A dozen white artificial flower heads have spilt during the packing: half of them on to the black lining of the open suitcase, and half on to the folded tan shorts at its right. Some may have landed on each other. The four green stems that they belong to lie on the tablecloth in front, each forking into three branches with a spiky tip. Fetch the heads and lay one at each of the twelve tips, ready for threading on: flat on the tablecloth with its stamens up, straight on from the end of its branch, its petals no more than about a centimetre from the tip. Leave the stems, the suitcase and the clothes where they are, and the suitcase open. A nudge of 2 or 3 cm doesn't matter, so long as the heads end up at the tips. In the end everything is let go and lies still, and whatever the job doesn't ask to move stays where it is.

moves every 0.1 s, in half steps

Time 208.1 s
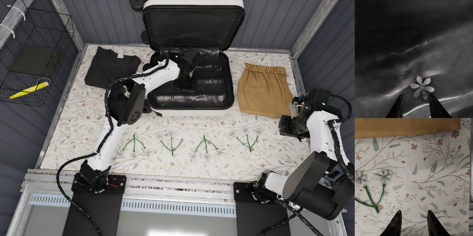C562 R610689340507597522597498476034 L517704399519595526595489471034

R496484506504498504500 L522478520505504486500
R496484506504498504500 L522478520505504486500
R498484506504498504500 L522478520505504486500
R498484506504498504500 L521478518505504486500
R498484506504498504500 L521478518505504486500
R496484506504498504500 L519480517505504488500
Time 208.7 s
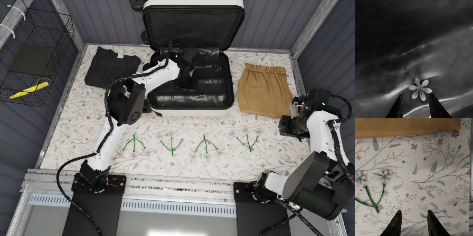C562 R610689340507597522597499476034 L518703400521594527595487471034

R496484506504498504500 L515482515503504488500
R498486506 L515482513503504490500
R498488506 L513482513503504490500
R498488506 L513482513503504490500
R498486506 L513484513503504490500
R498488506 L513484513503504490500
R498488506 L513484511503504492500
R498488504 L513484511503504492500
R498488504 L513484511503504492500
R498488506 L513484511503504492500
R498488506 L513484511503504492500
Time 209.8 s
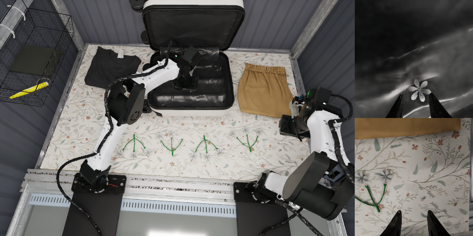C562 R609689340506597522597499476034 L519703400522594527595486471034

R498488506 L513484511503504492500
R498490506 L513486511503502492500
R498490506 L509490507502502494500
R498490504 L504494504
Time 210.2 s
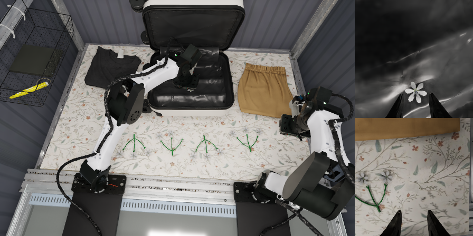C562 R609688340506597522597499477034 L520701402525593528594484469034

R498492502 L502498502
R500492502
R500492504
R500492504
R500492504
R498494504
R498494502
R500494502
R500496502
R500496502 L502508496500500502500
R500496502 L503514492498500506500
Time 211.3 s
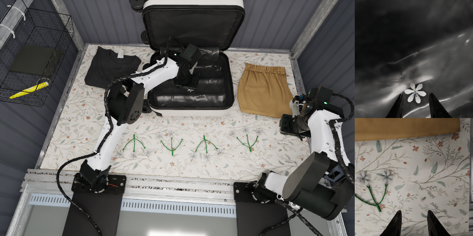C562 R609688340505597523597500477034 L520701402526593528594483469034

R500496502 L503522492497500508500
R500496502 L501526490497500510500
R498496502 L497524488497500510500
R498496502 L495522488497500508500
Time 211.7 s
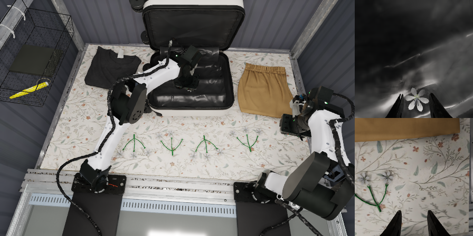C562 R609688340505597523597500477034 L520705402524593527594484469034

L497520488499500508500
L497518488498500506500
L499518488498500506500
L499520490
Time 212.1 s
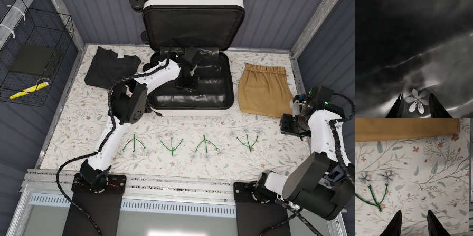C562 R609687340505597523597500477034 L520706402524593526594484470034

L499520488
L499518488
L499514488
L497514488
L497514488
L497514488
L497514486
L497514486
L497514486
L497514486
L497514486498500506500
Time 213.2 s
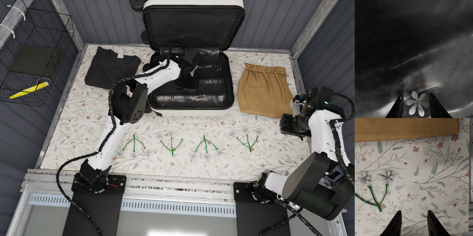C562 R609687340505597523597500477034 L520706402524594526594485469034

L497514488
L495510490
L495508492
L493508492
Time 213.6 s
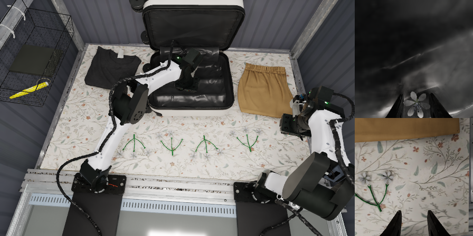C562 R609687340505597523597500477034 L521707402523593527594486469034

L493508490
L493508490
L493508490
L493508490
L493508490
L493508490
L493508490
L493508490
L493508490
L493508490496498502495
L493508490496498502495
L493508488496500504494
L489508489494500504494
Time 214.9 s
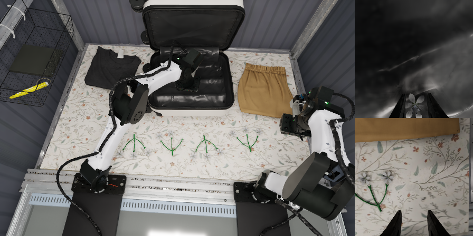C562 R609687340505597523597500477034 L522707402524593528594485469028

L489508489494500504494
L487508489494498504494
L487508487494498504494
L489508487492500505494
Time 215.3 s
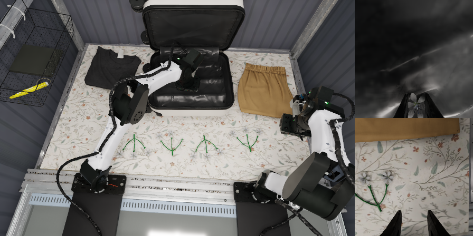C562 R609687340505597523597500477034 L521707403523593529594486469022

L489508487492500505494
L489508487492500505495
L489508487492500505495
L494486494492500505507
L498466500492500503500
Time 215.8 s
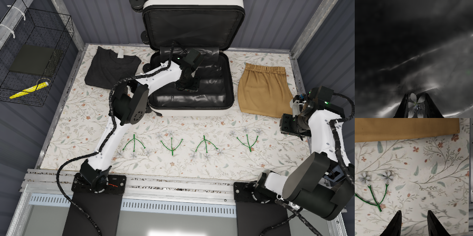C562 R609687340505597523597500477034 L521707402522593528594487469022

L500466502494500502500
L502472506
L500482502
L502486504
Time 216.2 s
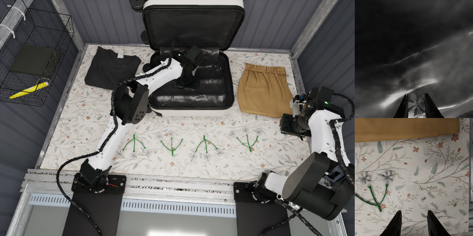C562 R609687340505597523597500477034 L520705402520595525594488469022

L505484508
L507484510
L507484512
L507484512
L507482512
L507482512
L507482512
L507482512
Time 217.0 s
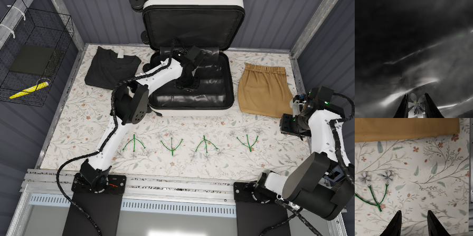C562 R609687340505597523597500477034 L520705401520595525595488470022

L509482511
L507484510
L507486510
L507488508
L505488508
L505488508
L507488508
L507488508
L505488510
L505488510
L505488508
L507488508
L507488508
L504476506
L504462502
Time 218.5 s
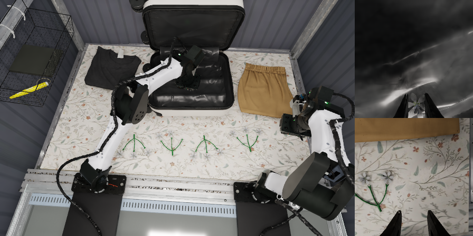C562 R609687340505597523597500477034 L520704401520595525594488469022

L503438486
L502418474
L500392448508500495500
L497364428514498493500
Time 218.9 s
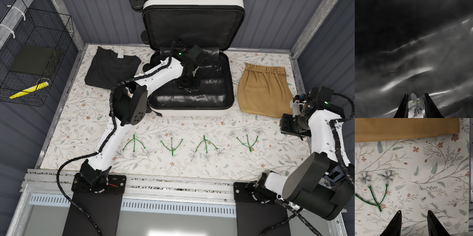C562 R609687340505597523597500477034 L520700396518596523594489469022

L491352408524496492500
L489354403529496492500
L489384411531494492500
L493410428533492490500
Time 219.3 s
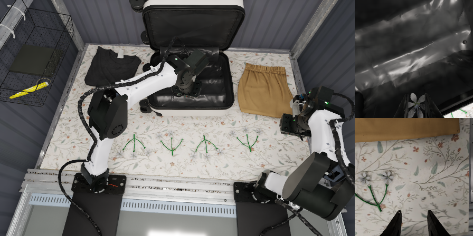C562 R609687340505597523597500477034 L518682377519593532594492466022

L492432438531490492500
L492448469525490492500
L494456466527490490500
L493464456529492488500
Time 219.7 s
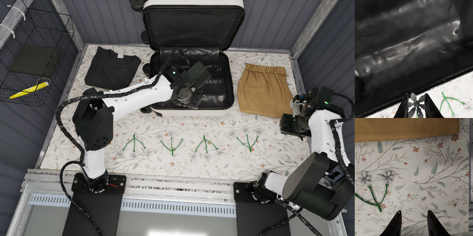C562 R609687340505597523597500477034 L516680367518590540594496466022

L486472439531492490500
L496484440533492488500
L503498454535490485500
L499516464533488486500
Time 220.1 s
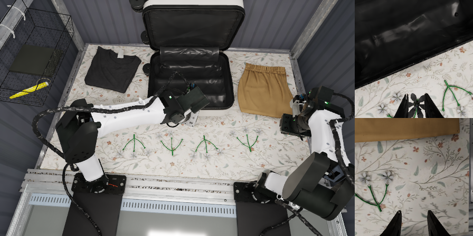C562 R609687340505597523597500477034 L514684354517585549593501464022

L500530476533488486500
L503534486533490484500
L508522497531490480500
L512518505527490480500
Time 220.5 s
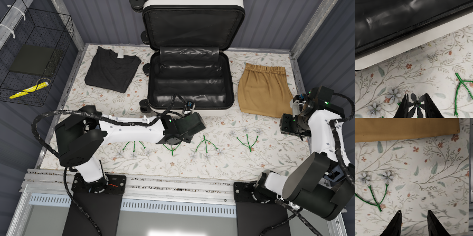C562 R609687340505597523597500477034 L511696347516581557593506465022

L517512511524490478500
L517514511521492482500
L513510511517492487500
L509512511513494489500
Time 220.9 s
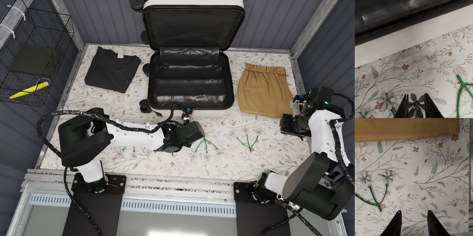C562 R609687340505597523597500477034 L512701347519576562594504466022

L509508511511494489500
L505512510509494491500
L505512508510494493500
L505508508508494493500
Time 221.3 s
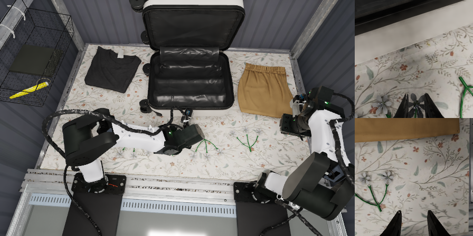C562 R609687340505597523597500477034 L513704347520574564594503467022

L503506508508496493500
L503506508508496493500
L501510508506496496500
L503506508506496498500
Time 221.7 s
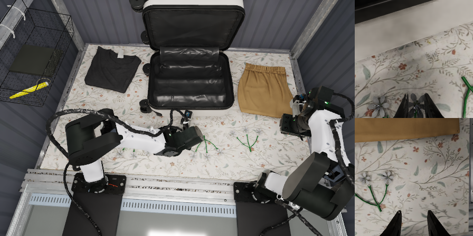C562 R609687340505597523597500477034 L513706347520574564594503467022

L503500508506496496500
L503494508506496496500
L501492508506496496500
L500492506506496496500
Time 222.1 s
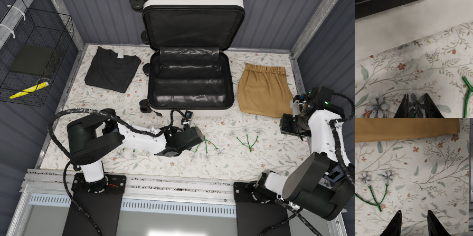C562 R609687340505597523597500477034 L513707347521574564594502467022

L500492506506496496500
L500492506506496496500
L499494508506496498500
L499494508506496498500
L498494506504496498500
L498494506
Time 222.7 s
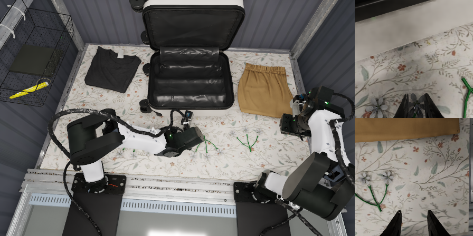C562 R609687340505597523597500477034 L513706347520573565595502468022

L498496504
L498496504
L498496504
L498496504
L498496504
L500496504
L500496504
L500496502
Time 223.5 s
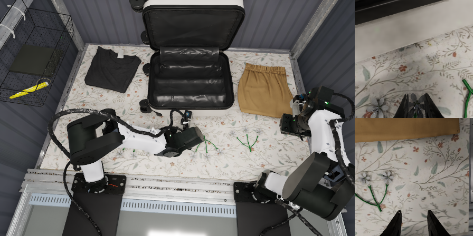C562 R609687340505597523597500477034 L513706347520572566595502469022

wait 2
L506504504502500498500
L510508505504500496500
L510518505
L504526502
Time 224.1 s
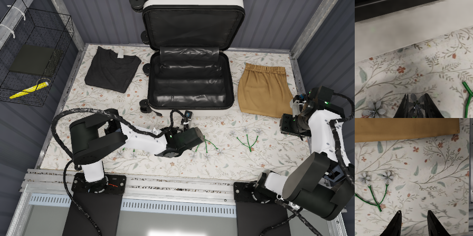C562 R609687340505597523597500477034 L514708348521571567595501469022

L502524500
L502520500500500500500
L504514502
L502512502
